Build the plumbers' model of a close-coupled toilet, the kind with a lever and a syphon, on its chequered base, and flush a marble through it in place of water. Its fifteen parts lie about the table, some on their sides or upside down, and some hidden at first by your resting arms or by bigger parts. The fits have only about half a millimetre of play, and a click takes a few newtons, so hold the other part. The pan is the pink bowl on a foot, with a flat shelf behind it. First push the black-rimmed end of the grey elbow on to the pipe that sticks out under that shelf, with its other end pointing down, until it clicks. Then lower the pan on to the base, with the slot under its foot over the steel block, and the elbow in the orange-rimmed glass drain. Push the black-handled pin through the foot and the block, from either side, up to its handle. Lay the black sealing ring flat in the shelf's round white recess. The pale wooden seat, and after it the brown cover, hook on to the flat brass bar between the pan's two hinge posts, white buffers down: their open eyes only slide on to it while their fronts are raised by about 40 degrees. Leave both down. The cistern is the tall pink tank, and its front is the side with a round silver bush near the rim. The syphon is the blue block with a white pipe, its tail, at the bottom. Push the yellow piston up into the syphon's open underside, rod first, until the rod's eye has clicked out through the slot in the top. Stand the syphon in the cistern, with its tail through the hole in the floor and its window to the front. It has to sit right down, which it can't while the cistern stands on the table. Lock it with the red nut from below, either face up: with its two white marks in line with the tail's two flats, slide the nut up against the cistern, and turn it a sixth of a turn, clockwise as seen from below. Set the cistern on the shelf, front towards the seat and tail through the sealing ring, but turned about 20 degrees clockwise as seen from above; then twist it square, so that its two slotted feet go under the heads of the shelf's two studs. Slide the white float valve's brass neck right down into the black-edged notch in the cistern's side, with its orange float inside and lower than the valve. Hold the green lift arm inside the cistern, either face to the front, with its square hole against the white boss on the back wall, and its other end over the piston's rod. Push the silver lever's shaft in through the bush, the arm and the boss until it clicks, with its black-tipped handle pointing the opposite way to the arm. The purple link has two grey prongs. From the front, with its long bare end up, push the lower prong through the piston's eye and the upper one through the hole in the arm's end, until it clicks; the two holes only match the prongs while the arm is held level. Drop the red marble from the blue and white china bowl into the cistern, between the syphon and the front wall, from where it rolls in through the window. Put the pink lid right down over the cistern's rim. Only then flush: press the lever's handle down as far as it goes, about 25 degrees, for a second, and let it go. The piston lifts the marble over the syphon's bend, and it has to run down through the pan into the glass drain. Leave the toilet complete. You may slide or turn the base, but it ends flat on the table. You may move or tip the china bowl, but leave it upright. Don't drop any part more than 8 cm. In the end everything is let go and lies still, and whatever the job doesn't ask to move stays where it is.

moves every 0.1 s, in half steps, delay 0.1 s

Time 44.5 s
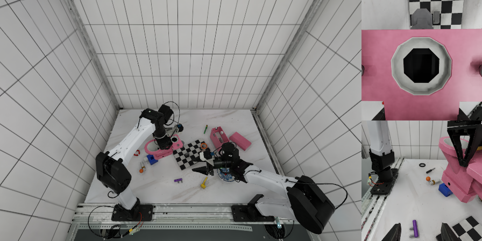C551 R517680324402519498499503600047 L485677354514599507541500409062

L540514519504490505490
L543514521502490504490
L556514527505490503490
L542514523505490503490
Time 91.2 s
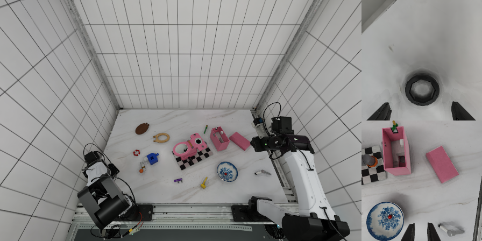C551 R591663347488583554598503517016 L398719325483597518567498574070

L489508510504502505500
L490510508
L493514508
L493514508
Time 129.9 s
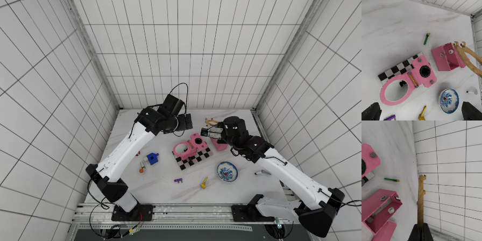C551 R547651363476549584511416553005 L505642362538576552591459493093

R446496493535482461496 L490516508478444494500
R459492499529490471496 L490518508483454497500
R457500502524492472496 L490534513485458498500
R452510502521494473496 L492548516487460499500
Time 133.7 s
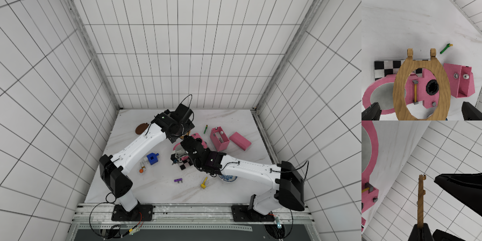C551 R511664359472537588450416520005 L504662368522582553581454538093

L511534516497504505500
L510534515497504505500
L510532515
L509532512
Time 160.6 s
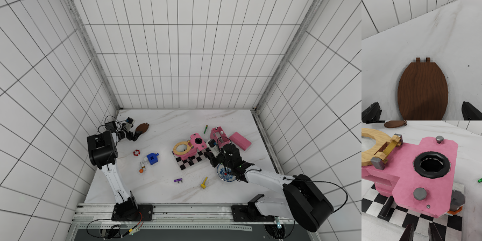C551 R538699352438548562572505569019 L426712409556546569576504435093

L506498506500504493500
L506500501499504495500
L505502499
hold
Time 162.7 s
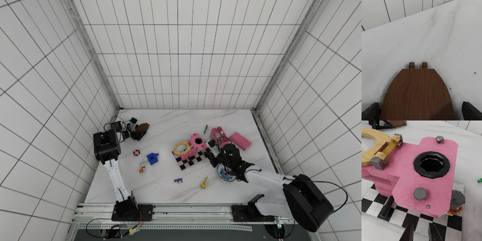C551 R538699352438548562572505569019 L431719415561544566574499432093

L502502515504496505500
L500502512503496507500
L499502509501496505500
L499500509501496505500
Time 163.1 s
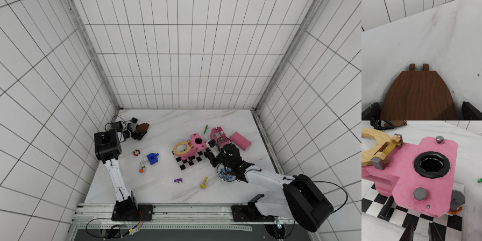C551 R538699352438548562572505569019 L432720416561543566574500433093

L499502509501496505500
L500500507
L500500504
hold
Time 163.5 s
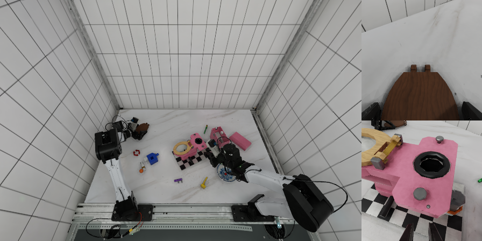C551 R538699352438548562572505569019 L432720417559544567575501433093

hold
hold
hold
hold
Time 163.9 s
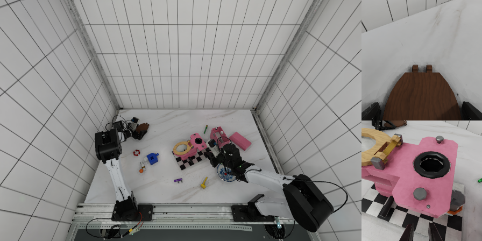C551 R538699352438548562572505569019 L432720417558545568575502434093

L501500498500502500460
L501500498500502500460
L501500498500502500460
L501500498500502500460
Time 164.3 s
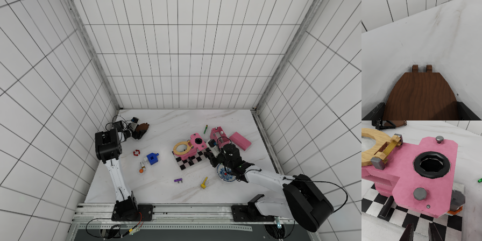C551 R538699352438548562572505569019 L432720417558545568575502434079

L501500498500502500460
hold
hold
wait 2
L509462493
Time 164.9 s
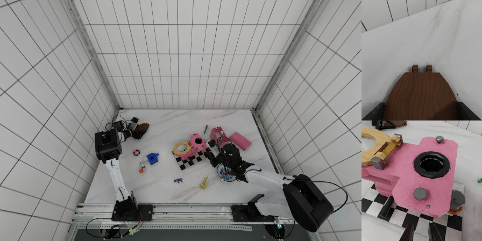C551 R538699352438548562572505569019 L432720417558545568575502434079

L517426487499504502490
L542398465493506508490
L565372446492510516490
L584372429489512522490
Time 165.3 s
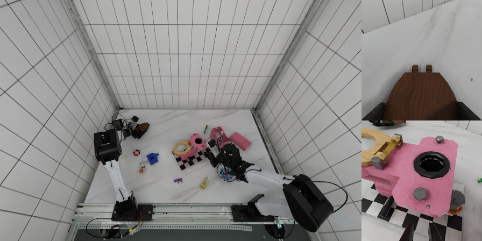C551 R538699352438548562572505569019 L435714414560547565574500432079

L591396415485512526490
L579440415478510524490
L565474415474506524490
L555488421475504522490
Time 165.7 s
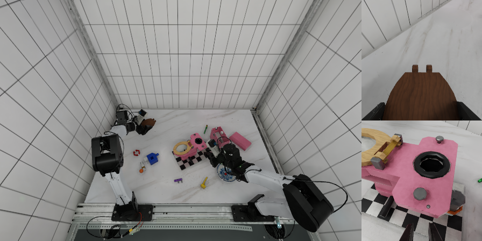C551 R538699352438548562572505569019 L450694405560555558566506425079

L533498438480500518490
L534486439483500517490
L536476440486502520490
L547466433486504520490
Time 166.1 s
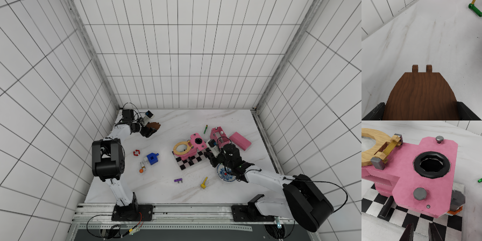C551 R538699352438548562572505569019 L459693397558565549563503422079

L537468445491504515490
L536466447490502517490
L536466447489502519490
L544456442489502522490
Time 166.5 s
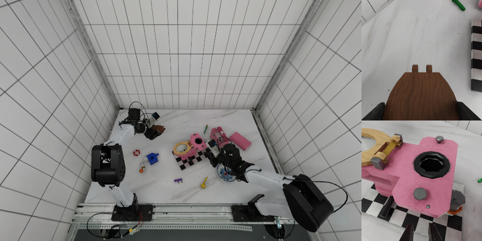C551 R538699352438548562572505569019 L467690388555572541558502419079

L536454456495502516490
L532450454495500516490
L533454452492498516490
L540452445489498519490
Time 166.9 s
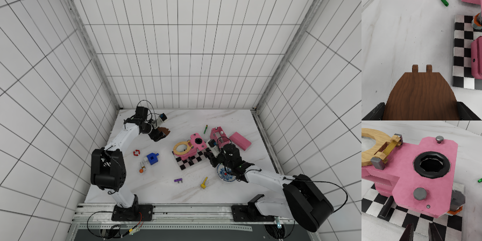C551 R538699352438548562572505569019 L476685381552578535553502415079

L532456454493498515490
L529454452493496515490
L529456448491496515490
L539450442489498519490
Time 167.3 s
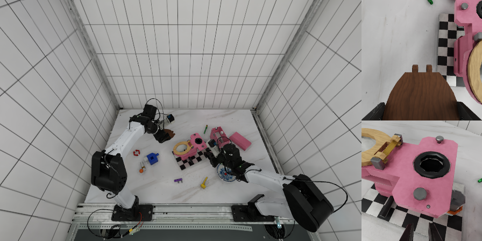C551 R538699352438548562572505569019 L484681374547583528549502413079

L531456453493498515490
L528468449491496515490
L528484445486496520490
L539482439487498522490
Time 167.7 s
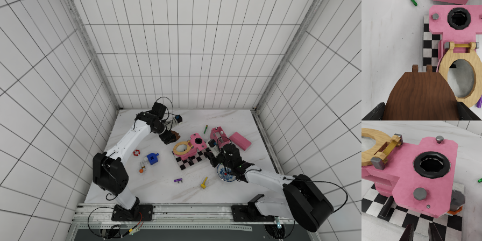C551 R538699352438548562572505569019 L493675367543587522544501410079

L532484454490498517490
L523504462490494517490
L513516471488492516490
L517516475491492515490
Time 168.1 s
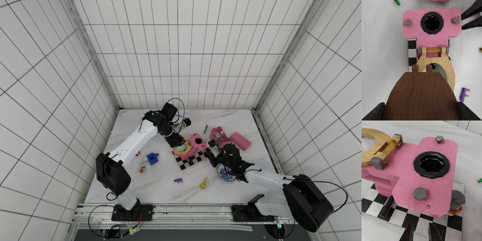C551 R538699352438548562572505569019 L501673359538591516540499408079

L522510478493494515490
L515506483496494511490
L508506495499492509490
L502508504500492507490
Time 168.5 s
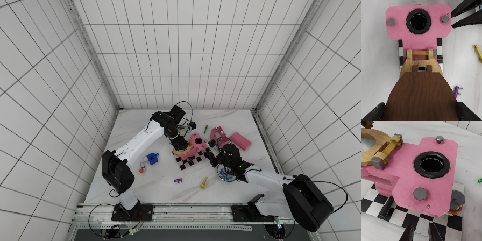C551 R538699352438548562572505569019 L505675355534593512539497408079

L502510508501492505490
L505510510502492504490
L507510511502492504490
L509508512503494502490
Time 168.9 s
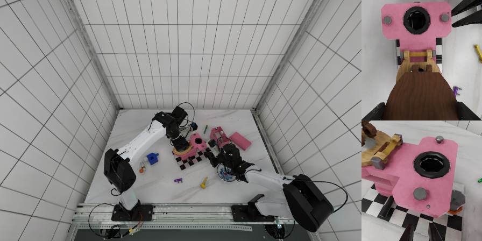C551 R538699352438548562572505569019 L506677355532594510540497408079

L506506513503494502490
L502500513504494500490
L500496512506494501490
L499494509506494501490
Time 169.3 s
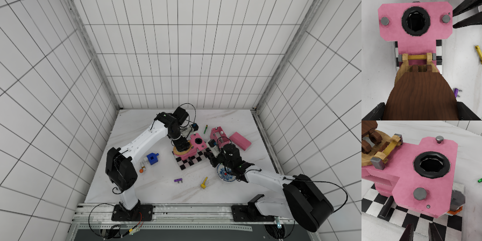C551 R538699352438548562572505569019 L507678355531594510540496408079

L499494509506494501490
L499494509504494500490
L498494508504494500490
L499494506
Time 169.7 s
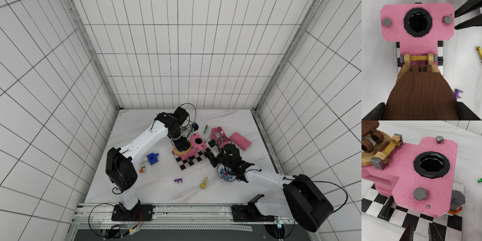C551 R538699352438548562572505569019 L507678356531594511541497409079

L498496503
L499496502
L500496500
L501496498
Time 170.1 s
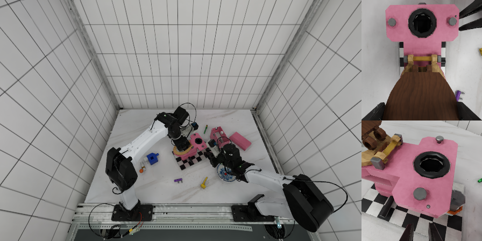C551 R538699352438548562572505569019 L507678357530594513542499409079

L501496498
L501496498
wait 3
L501500498
L501502498500498500490
L503502499
L503504502
L502504504
L502506504
L502506504
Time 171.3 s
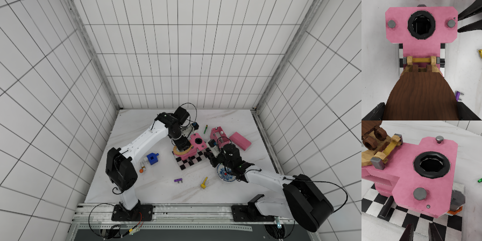C551 R538699352438548562572505569019 L508678357531594513543499410079

L504508505
L503508502
L502508504
L501508503
L501508503
L501508503
L501508503
L500508500
L500508500
L500508500
L500508500
L500506500
hold
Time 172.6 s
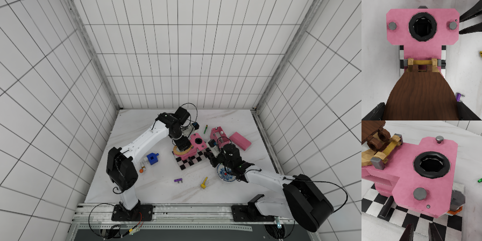C551 R538699352438548562572505569019 L509679357531594514543499410079

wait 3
L500502500
L502504501
L503504502
L504506500
L504506500
L503506502
L503506502
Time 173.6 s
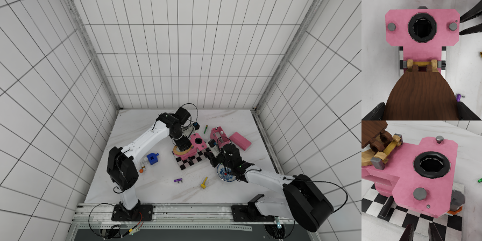C551 R538699352438548562572505569019 L509679358531594514543499410079

L503506502
L503506502
L503506502
L503506502
L503506502
L503504502
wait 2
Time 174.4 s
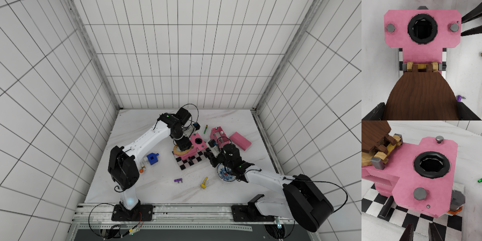C551 R538699352438548562572505569019 L510680358530594513543499410079

L498496499
L498496499
L498496499
L498496499
L498496499
hold
L498496499
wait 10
L502500501
L505504503
L507506504
L509508505
L510508506
L512510507
L512512507
L512514507501500498490
L511514509502498497490
L508514510503498495490
L508516510505498491490
L507516509506498490490
L504512505508500486490
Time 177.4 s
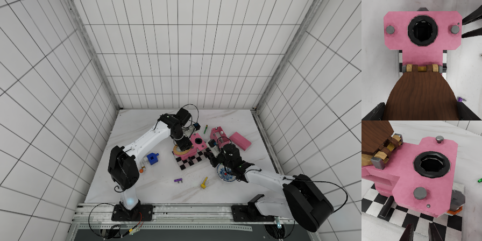C551 R538699352438548562572505569019 L510681358531594514543499410079

L504510505508500484490
L502512504509500482490
L502512504508500479490
L501512503509500477490
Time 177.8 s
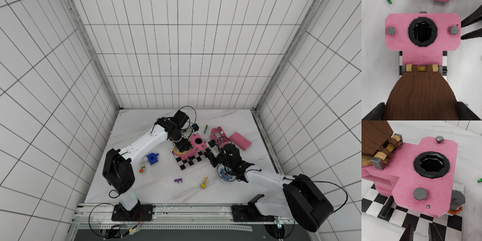C551 R538699352438548562572505569019 L510682358537591518544500410079

L501512503510500476490
L499512502511502474490
L499510502511502474490
L499510502512502472490
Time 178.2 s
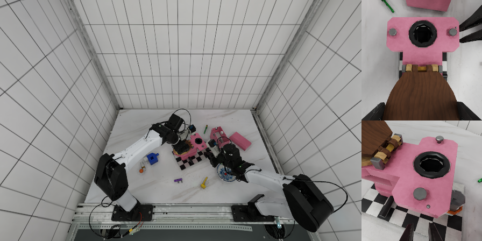C551 R538699352438548562572505569019 L509683357546586523544501410079

L499512502515502472490
L499514502516502470490
L499514502517502468490
L501514503515502467490
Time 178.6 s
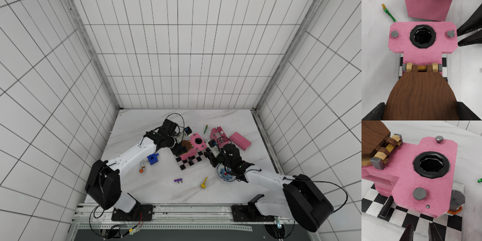C551 R538699352438548562572505569019 L508684357557577529544501410079

L501512503515502467490
L501512503514502469490
L501510503513502471490
L501508503511502474490
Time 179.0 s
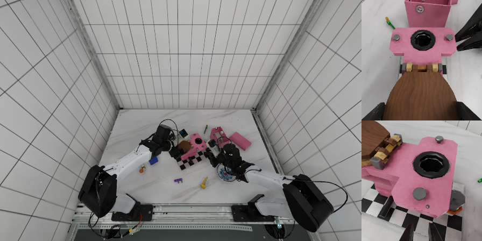C551 R538699352438548562572505569019 L508685357567566534544502410079

L502508504512502477490
L502506504509502482490
L502502504505502487490
L502500504505502491490
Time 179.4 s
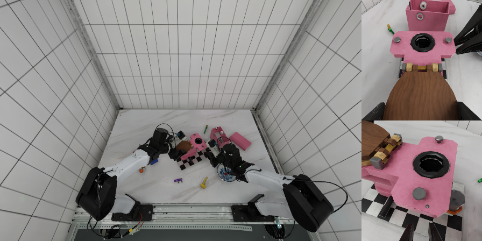C551 R538699352438548562572505569019 L507686356573558536544501410079

L502500504504502493490
L502500504504502493490
L502500504504502493490
L503500502503502495490
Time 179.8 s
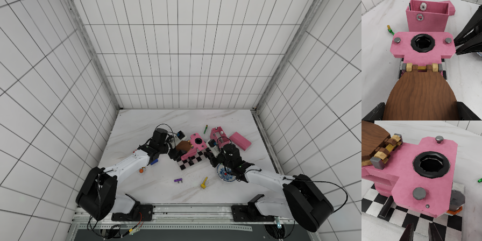C551 R538699352438548562572505569019 L507687357573557537544501410079

hold
hold
hold
hold
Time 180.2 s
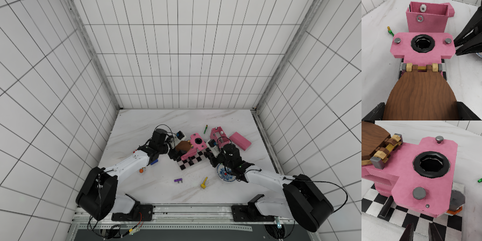C551 R538699352438548562572505569019 L507687357574556537544501410079

hold
hold
hold
R525482497495508497500 L502498501501500498516
R551468493488516493500 L500500500500500500516
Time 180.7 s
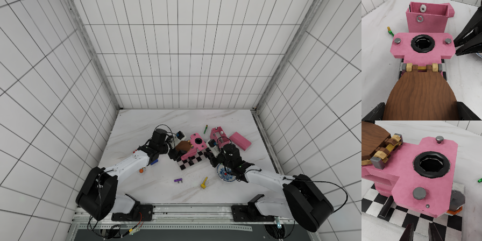C551 R538699352438549562573505569019 L507687357574556537544501410079

R570452493485520491500 L500500500500500500514
R576444494483522490500 L496508495
R578458486477524488500 L494512494494498506500
R578474479471522487500 L492514493492498505500
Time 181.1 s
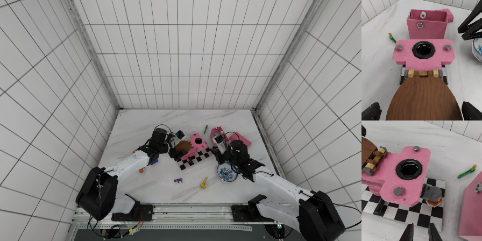C551 R547689353446551567579505561019 L508685358576553538543503410093

R580476476469522486500 L484504488492498505500
R581472474469522486500 L476494486494498506500
R578468472471522487500 L471482483495498504500
R579466470472520488500 L469466481
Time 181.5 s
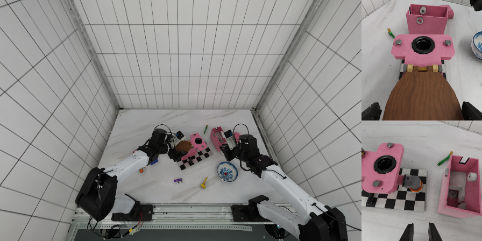C551 R559682353458561567587507549019 L507686357575555537544501410093

R579466470473520486500 L472460481
R577466469473520486500 L474462482
R575464468473518486500 L500460472495498509500
R575466468472518488500 L528456461489492514500
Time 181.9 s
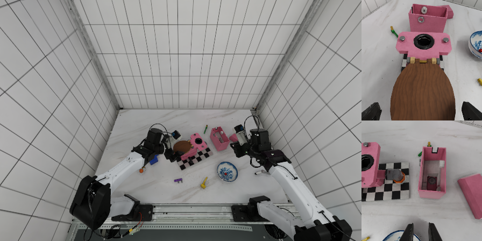C551 R572674352470569566593507536019 L502682354574556537545499411093

R574472470471518487500 L543454456486488520500
R572472469469518489500 L542460453482480522500
R571468468469518489500 L530470462479472527500
R571468468471518490500 L523480465478468529500
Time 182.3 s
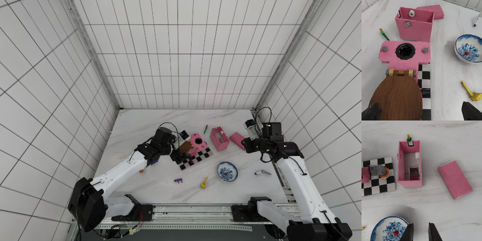C551 R584667351482577562597505523019 L512675346570563534545498411093

R545482468477510491500 L527496463473466533500
R520500470483502494500 L531512456471462536500
R502510473488496497500 L516518465476466532500
R500506481491496499500 L511534469479466532500
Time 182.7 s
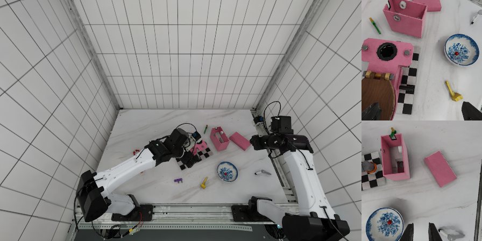C551 R591663349489582556599503515019 L522672338559574531552493415093

R498502487494498499500 L508548472481466531500
R499502490 L516552473483470529500
R499498495 L521560468485474526500
R498496496 L517564475488474523500
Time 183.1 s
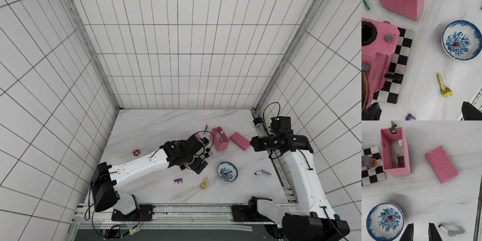C551 R591664347489584554599503516019 L527680332546585527562492422093

L518566478489474522500
L522566478490476520500
L527564479490476520500
L526558480493478519500
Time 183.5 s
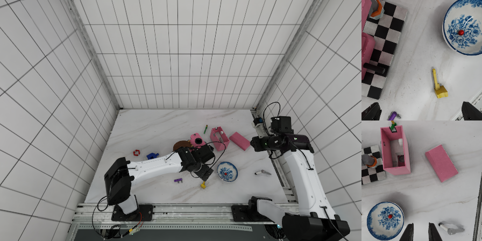C551 R592663347489584553599503516019 L532693327534591522569492428093

L516538489498482515500
L510532492499484513500
L506526494500486512500
L508526495500488512500
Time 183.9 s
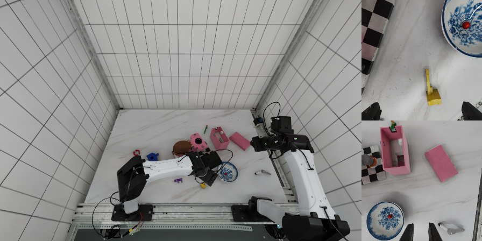C551 R592663347489584553599503516019 L536702324527594520574492433093

L506526494499490513500
L503520495502492513500
L502514497503492511500
L498512496503494511500
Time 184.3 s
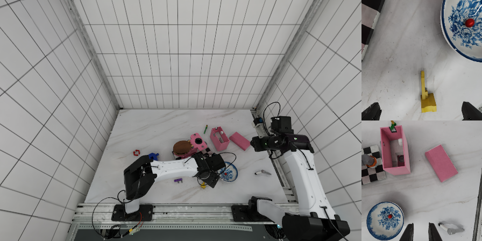C551 R592663347489584553599503516019 L538706322524595518576493436093

L497512498503494511500
L497514498502494513500
L497514498502494513500
L494510499503496511500
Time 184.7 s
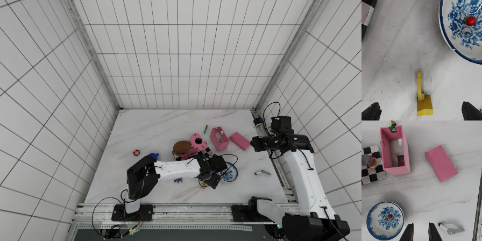C551 R592663347489584553599503516019 L540708321523596517578493438093

L491504499504496509500
L490500501505498510500
L490500501505498510500
L489500503505498510500
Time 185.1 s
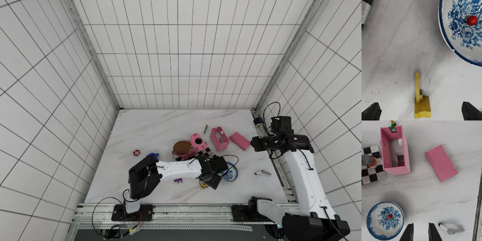C551 R592663347489584553599503516019 L540709321522596516578493438093

L489500503505498510500
L489502503505498508500
L491502504503500507500
L493502503
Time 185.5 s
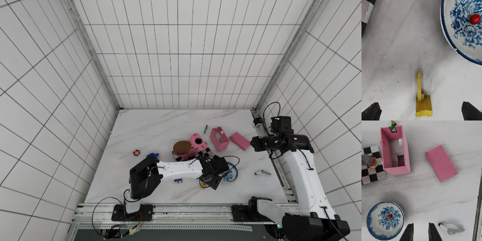C551 R592663347489584553599503516019 L539709321519596518579496439093

L496500502
hold
hold
hold
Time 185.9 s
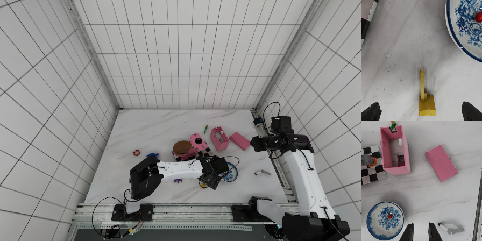C551 R592663347489584553599503516019 L538709321517597519579498439093

hold
L503520507500500500460
L505536510500498500460
L509548512500498500460
L505550510500500500480
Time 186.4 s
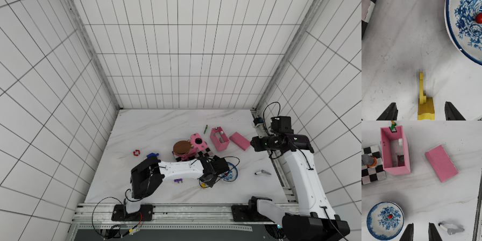C551 R592663347489584553599503516019 L539711322517597519579498439050

L501546510500500500489
L497540510
L497536510
L495530509
